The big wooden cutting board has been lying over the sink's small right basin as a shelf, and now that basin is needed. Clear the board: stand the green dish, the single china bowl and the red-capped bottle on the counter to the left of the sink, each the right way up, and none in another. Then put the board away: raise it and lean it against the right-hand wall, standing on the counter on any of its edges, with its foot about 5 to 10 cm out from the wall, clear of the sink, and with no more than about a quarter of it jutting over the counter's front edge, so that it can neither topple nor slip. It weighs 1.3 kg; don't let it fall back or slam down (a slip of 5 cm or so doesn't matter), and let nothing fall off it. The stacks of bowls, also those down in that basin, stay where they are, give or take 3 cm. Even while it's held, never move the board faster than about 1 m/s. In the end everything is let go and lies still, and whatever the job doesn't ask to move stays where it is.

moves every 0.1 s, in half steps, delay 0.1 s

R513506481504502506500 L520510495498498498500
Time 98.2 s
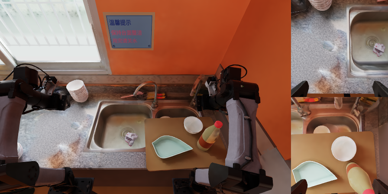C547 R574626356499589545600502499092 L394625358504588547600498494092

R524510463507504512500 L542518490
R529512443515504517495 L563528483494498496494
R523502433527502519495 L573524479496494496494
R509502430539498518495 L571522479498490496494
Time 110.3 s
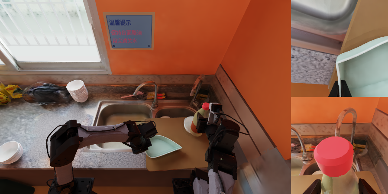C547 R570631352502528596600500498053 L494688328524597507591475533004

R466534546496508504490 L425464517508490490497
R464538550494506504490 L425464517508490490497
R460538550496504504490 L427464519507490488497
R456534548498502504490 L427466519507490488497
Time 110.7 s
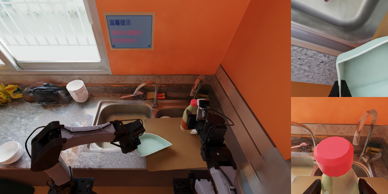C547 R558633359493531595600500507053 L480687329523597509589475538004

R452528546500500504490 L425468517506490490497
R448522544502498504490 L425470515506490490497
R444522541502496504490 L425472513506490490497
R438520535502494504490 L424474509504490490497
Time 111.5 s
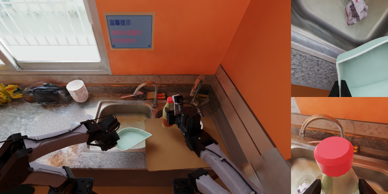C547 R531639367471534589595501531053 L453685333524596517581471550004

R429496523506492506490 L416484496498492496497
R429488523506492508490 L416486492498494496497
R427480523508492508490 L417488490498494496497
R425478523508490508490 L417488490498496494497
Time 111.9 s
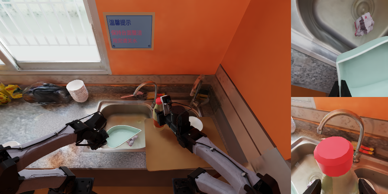C547 R517642369460536584591501542053 L438684335522596520576470557004

R421478522508490510490 L419490488498496494497
R419484522506488508490 L421490488498498494497
R417488520504486508490 L425490485498498494497
R415488520504486508490 L427490487498498494497
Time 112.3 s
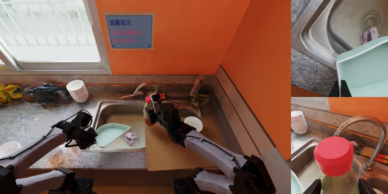C547 R504642371452535580586502551053 L423684336520596521571471564004

R413488516504484508490 L429490487498500492497
R409488514504482508490 L429490487498500492497
R406488512504482508490 L431488487500500492497
R406490512504482508490 L436488491500502492497
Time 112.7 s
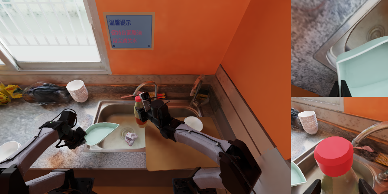C547 R490643374443535574580503560053 L408685336517596522566472570004

R406490512504482508490 L438488495500502490497
R406492512502482506490 L438486501502502490497
R406492510502482506490 L434478509506502492497
R406494506504484506490 L435474515510502492497
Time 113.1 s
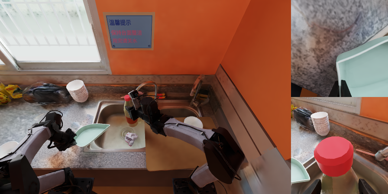C547 R475643376434535567572505569053 L394686335516597520561474575004

R406496500504484504490 L433476515510500492497
R406498494504486504490 L433480515510500492497
R405500490502488504490 L433480515510500492497
R407500486502494504490 L431480519510500494497
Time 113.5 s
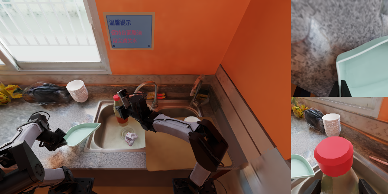C547 R460643375428534560566505575053 L381687335516597521557474578004

R409500484 L429480521512498493497
R411502482 L427480523512498493497
R417502484502508502490 L425482523514496495497
R423506487500514502490 L423482524514496495497
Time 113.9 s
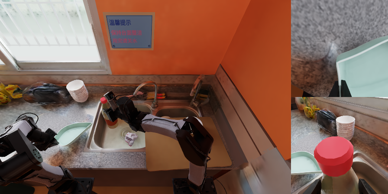C547 R443643370423532555559505581053 L368688335516597521553474581004

R428510491498516500490 L423482524514496495497
R430514491496518500490 L421482524514496495497
R429520489496516498490 L421482526514496495497
R429524487496516496490 L423486524512498495497
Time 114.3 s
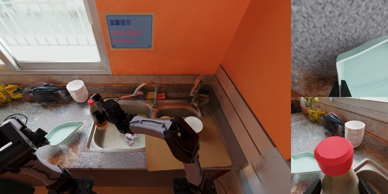C547 R428642367422529555559505581053 L354689337514596522549474583004

R429528487494516496490 L423492522512498495497
R431528487494516494490 L437508519512500495497
R431528487494518494490 L447524514512500493497
R431528485494518494490 L469532515512502493497
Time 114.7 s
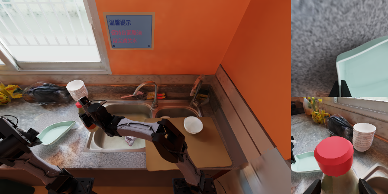C547 R414642363422529555559505581053 L342693338514596522548474584004

R433528485496516494490 L483534517512502495497
R433534485494516494490 L489516517510502500497
R439540487494516492490 L492508510508502500497
R462542494494516492490 L498504504
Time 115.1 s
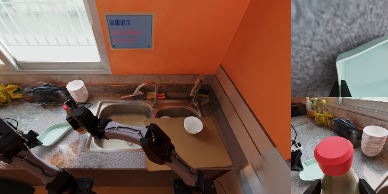C547 R400642359421527555559506581053 L340697339516595526548470582004

R478554495494516490490
R488560501494518490490 L502504500
R488558505496518492490 L504504498
R490552502496516492490 L504504498
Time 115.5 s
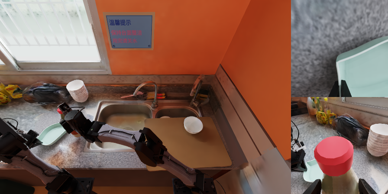C547 R394648358422529556559505580053 L340698340515595527549469582004

R496546500498516494490 L504502496
R502538500498514494490 L504502496
R506532502498514496490 L504500498
R508532504498514498490 L504500498
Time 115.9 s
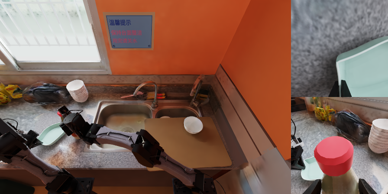C547 R393652357423531556560505580053 L340698340516595527548468582004

R508536506498514498490
R508542504498514498490
R508544504498514498490
R508546504498514498490
R508544504498514496490
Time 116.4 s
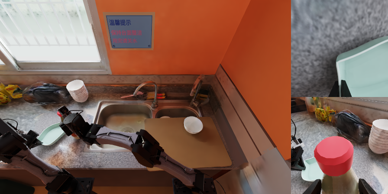C547 R393652357422530556560505580053 L340698340516595528548468582004

R508542504498514496490
R508540504498514496490
R508540504498514496490
R508538504498512496490
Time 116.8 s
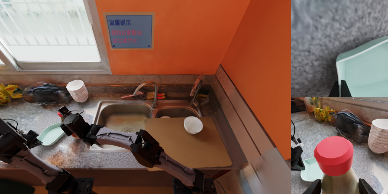C547 R393653358424530557561505579053 L340698340516595528548468582004

R506532504498510496490
R506520504498508496490
R504512504
R504512502
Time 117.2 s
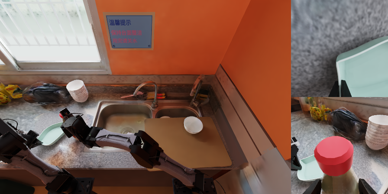C547 R394656358426530560565506576053 L340698340516595528548468582004

R502512502
R502512502
R502510500
R502510500500498496528 L500500500500500500529
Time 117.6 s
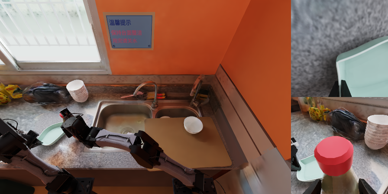C547 R394656358426530561565506576053 L340698340516595528548468582004

R502510500500498496528 L500500500500500500529
R502512500500498494524 L500498500500500500519
R506532498495498486500
R506538498495498482500
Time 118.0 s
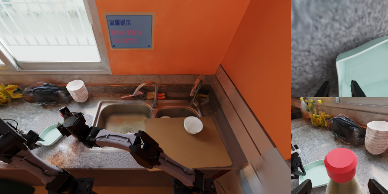C547 R393652358425524562565508576080 L340698340516595528548468582032

R506538498495498484500
R506538498495498484500
R519522485495498486500 L500482498
R535508472495498488500 L500466496
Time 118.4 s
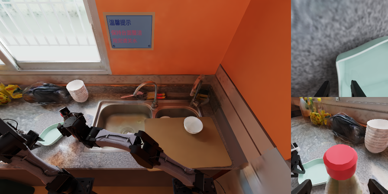C547 R393654358426527561565507576080 L340698340516595528548468582032

R550486458498498490500 L498442496
R558444447 L496416496
R555412441498504506500 L490396496502500506500
R555402443496508508500 L492390490502502510500
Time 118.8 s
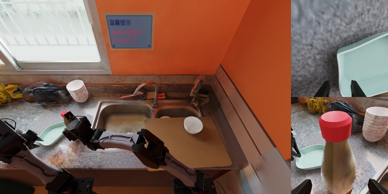C547 R402655352428535560565503576080 L339692339517595527547468582032

R566424455492512506500 L501394484501504518500
R580460464488516501500 L511400481499506526500
R593496480484520495500 L517406479498508536519
R598510488484520495500 L521414479496508544519
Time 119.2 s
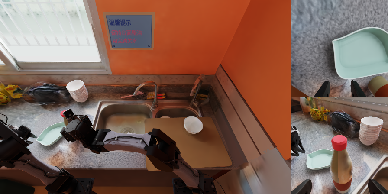C547 R412643346430534562568507573080 L338677337507595530551471581041

R600518493482520495500 L529428479494508546524
R600518495482520497500 L525436485496508548515
R600514501482520499495 L515436483498504552522
R602518505482522499495 L505434486503502556515
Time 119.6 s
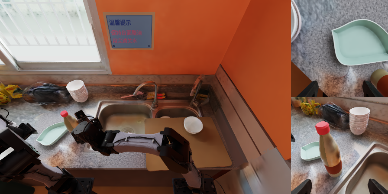C547 R425645344435541565573510567078 L346668334491595530560482578072

R602520507482522499495 L501436488504498554518
R605522513482524499500 L498440490506496552512
R607526515480526499500 L488454495506494538506
R609526513480526499500 L482468501503494526500
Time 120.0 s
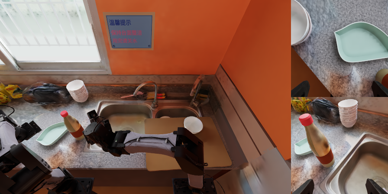C547 R439647344441546566579514560074 L349660331473591532565493576090

R609528509480526499500 L478478505503494518500
R609530509480526497500 L480482507503494516500
R609530509480526497495 L482482509505496514500
R611534509480526497495 L484482509505496514500
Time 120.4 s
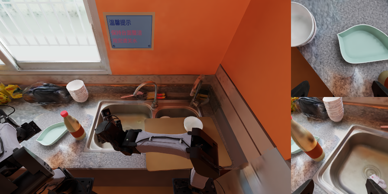C547 R453648345447551568584520551072 L348660331470590531564495577090

R612536507478526497500 L488484507505496512500
R610538507478526497500 L492486504502498508500
R608538505478526499500 L496490502502498506500
R608540501476524499500 L498494500
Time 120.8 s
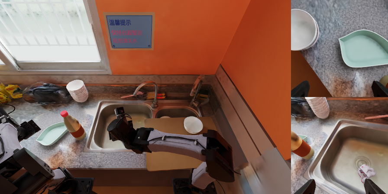C547 R468650347455556569589524539069 L347658332465588532563497578090

R608542499476524499500 L500496500
R606542495474522499500
R604544493474522499494
R604546491474520499494
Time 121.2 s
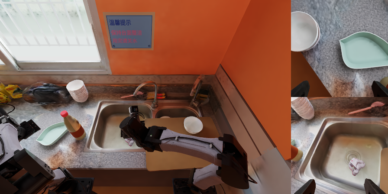C547 R483652349462561570592529525067 L347657332464588532563497578090

R604548489472520499495
R602550489472520501500
R600548487472520501500
R599550485472518501500
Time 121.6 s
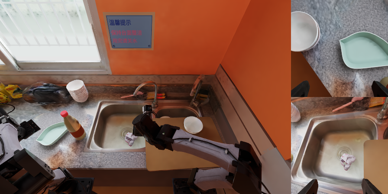C547 R498654350468566568594533512063 L347657332464588532563497578090

R597550486472518501500
R597550484472518503500
R595550482470516503495
R593552480470516505495
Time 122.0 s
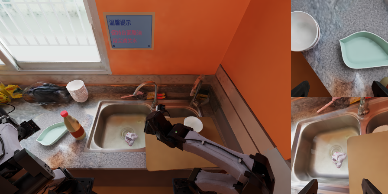C547 R513656352473570566593537498060 L347658332464588532563497578090

R591552478470514505500
R587552476470514505500
R585552476472512505500
R583550476472510505500
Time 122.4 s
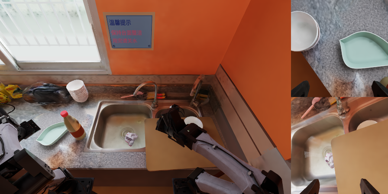C547 R528659353478574564589541483058 L347658332464588532563497578090

R581552474472506507495
R577550474472506509495
R571550473474504509500
R567548471474502511500
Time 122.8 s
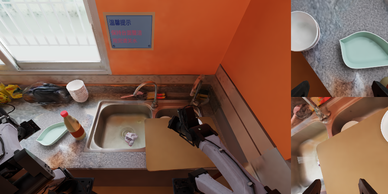C547 R545662354483578560585543468054 L347658332464588532563497578090

R565546471475500513500
R565544473477500513500
R559544475477500515500
R555544477477498517500
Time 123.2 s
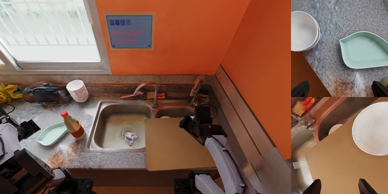C547 R560665353486581557579544457054 L347658332464588532563497578090

R555540481479498519494
R555532485483498519494
R556520491489498519495
R554514496491498518500
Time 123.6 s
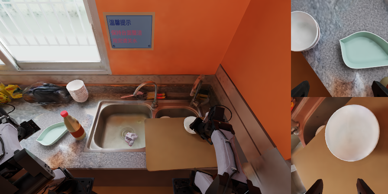C547 R574671352485585550573544447048 L347658332464588532563497578090

R526508495495494516500
R520508495495494516500
R518508493495496516500
R526510495493500516500
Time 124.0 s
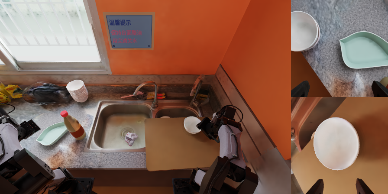C547 R582672352483585549570545445047 L347658332464588532563497578090

R516510493495498514500
R506508494495496514500
R502506494497496516500
R504506494497498516500
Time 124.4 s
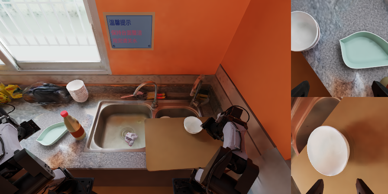C547 R588673352483586548569545443047 L347658332464588532563497578090

R500508492497498516500
R496508492495498516500
R496506494495498516500
R498506494497498514500
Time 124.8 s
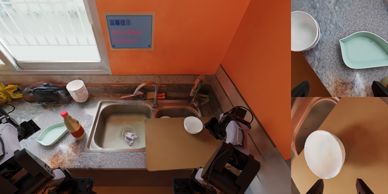C547 R591673353483586548567546442047 L347658332464588532563497578090

R496506492497498514500
R490506492497498514500
R484504495497498514500
R482504495497498514500
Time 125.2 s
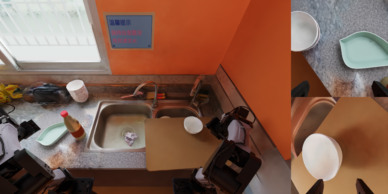C547 R593674353483586548567546441047 L347658332464588532563497578090

R482504493497498514500
R482504493497498514500
R484504493497498512500
R488502495498498510500
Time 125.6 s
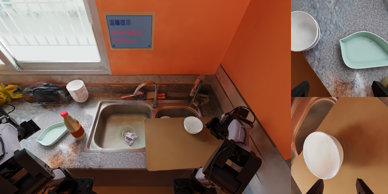C547 R591674352479586547565548441047 L347658332464588532563497578090

R492500498
R496500498
hold
hold
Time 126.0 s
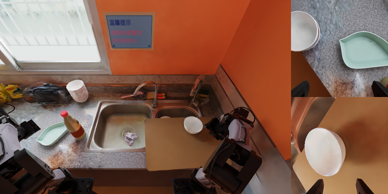C547 R590674352476585546564550441047 L347658332464588532563497578090

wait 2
R498516508
R495530514
R491550524
R485566529
R481574531
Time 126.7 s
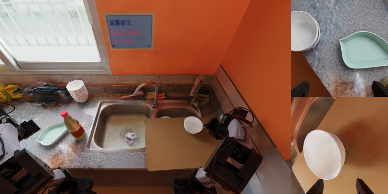C547 R589678354475585546565550442047 L347658332464588532563497578090

R485572533500504496500
R493562532502506494500
R495556528502508492500
R499546522502508492500
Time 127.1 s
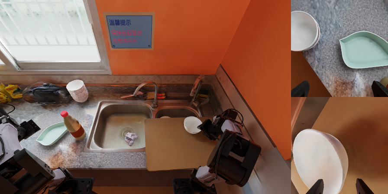C547 R586687358473585546564551443047 L347658332464588532563497578090

R501542518500508492500
R505530512500506494500
R504524506498506494500
R502520500498506494460
